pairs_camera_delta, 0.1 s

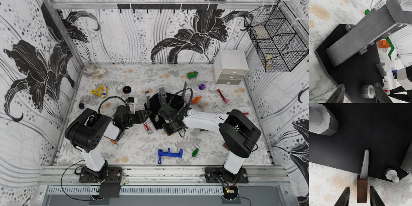R 90 144 934, -10 33 94, 88 -40 24, 31. L -44 56 951, 73 -29 62, 62 -9 -78, 42. Camera 903, -1 -52 -86

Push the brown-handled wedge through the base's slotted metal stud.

R: position x=+4 y=+5 z=+4 rotation rx=-0.3 ry=+0.5 rz=-0.2 grip=+1 | L: position x=+0 y=+0 z=+0 rotation rx=-0.1 ry=+0.0 rz=+0.0 grip=+1
